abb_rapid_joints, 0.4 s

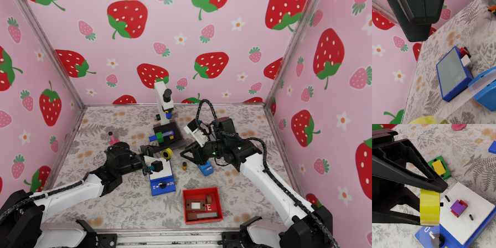R joints 26 70 62 -34 -39 -5, 254 -70 252, 26 81 -52, 80 -48 -35, 38. L joints -37 75 36 26 26 57, 273 10 211, 44 -87 -21, -63 -14 -77, 44. Camera -141 -67 884, 64 -1 -77, -2 -100 -1
T_ROB_R: MoveAbsJ [25.6,69.7,61.7,-34.2,-38.7,-5.5], vmax, fine, tool0;
T_ROB_R: g_MoveTo 38.0;
T_ROB_L: MoveAbsJ [-36.8,75.3,35.8,25.6,25.8,57.4], vmax, fine, tool0;
T_ROB_L: g_MoveTo 44.2;

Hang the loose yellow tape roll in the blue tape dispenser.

T_ROB_R: MoveAbsJ [25.2,70.2,62.1,-33.2,-40.0,-6.5], vmax, fine, tool0;
T_ROB_R: g_MoveTo 38.6;
T_ROB_L: MoveAbsJ [-36.6,76.1,35.3,28.0,24.9,57.6], vmax, fine, tool0;
T_ROB_L: g_MoveTo 37.3;
